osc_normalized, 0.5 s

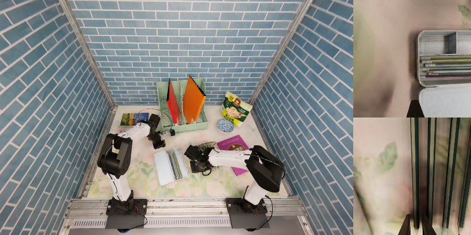R 196 -75 17, 17 3 -98, 16 -99 0, 14. L 324 131 65, 2 -40 -92, -95 -29 10, 0. Camera -123 64 885, 64 -2 -77, -1 -100 1

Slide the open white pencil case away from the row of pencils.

[0.051, 0.088, 0.254, 0.044, -0.102, 0.018, 0.62, 0.061, 0.006, 0.004, 0.000, -0.016, -0.111, 1.00]
